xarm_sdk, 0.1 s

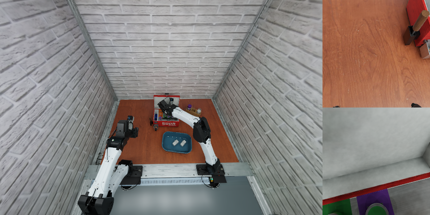R 469 -29 137, 67 -22 -71, -30 -95 1, 34. L 248 268 201, 70 -9 -71, -14 -99 0, 60. Camera -124 69 906, 63 -1 -77, -2 -100 0
right.set_servo_cartesian([468.7, -29.4, 137.1, 179.1, -44.7, -16.9])
right.set_gripper_position(305)
left.set_servo_cartesian([247.7, 268.1, 200.8, -179.6, -44.6, -8.0])
left.set_gripper_position(543)

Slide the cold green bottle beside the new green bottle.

right.set_servo_cartesian([477.4, -28.6, 118.3, 179.4, -44.8, -17.0])
left.set_servo_cartesian([247.7, 268.0, 200.7, -179.8, -44.5, -7.9])
left.set_gripper_position(546)
